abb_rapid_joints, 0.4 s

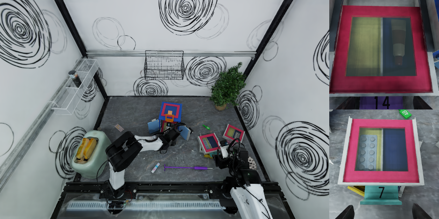R joints -3 21 18 -46 -11 -12, 182 -280 82, 66 16 -74, 24 -97 0, 70. L joints -51 108 58 -8 -23 -35, 332 22 30, 61 -10 -78, -12 -99 2, 68. Camera -126 52 888, 64 0 -77, 0 -100 1
T_ROB_R: MoveAbsJ [-2.6,20.7,18.2,-46.3,-11.5,-12.3], vmax, fine, tool0;
T_ROB_R: g_MoveTo 69.8;
T_ROB_L: MoveAbsJ [-50.6,107.9,57.8,-7.9,-23.4,-35.3], vmax, fine, tool0;
T_ROB_L: g_MoveTo 68.0;

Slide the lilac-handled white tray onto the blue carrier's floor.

T_ROB_R: g_MoveTo 70.3;
T_ROB_L: MoveAbsJ [-56.1,107.9,40.5,30.8,-37.1,-27.9], vmax, fine, tool0;
T_ROB_L: g_MoveTo 68.4;
